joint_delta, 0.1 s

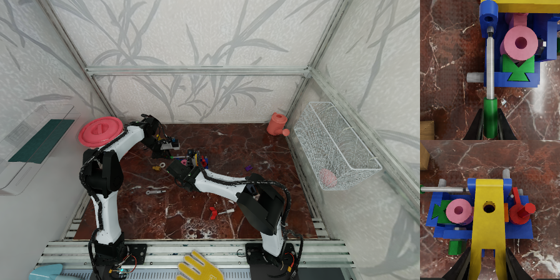R joints 56 112 79 -29 33 45, 333 27 90, 68 3 -74, 4 -100 -1, 39. L joints -9 126 106 -66 26 76, 424 162 77, -1 -45 -89, -100 -6 4, 13. Camera -53 -57 797, 64 0 -77, 0 -100 0

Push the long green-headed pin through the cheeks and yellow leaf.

R500500500500500500489 L512509523478519524487
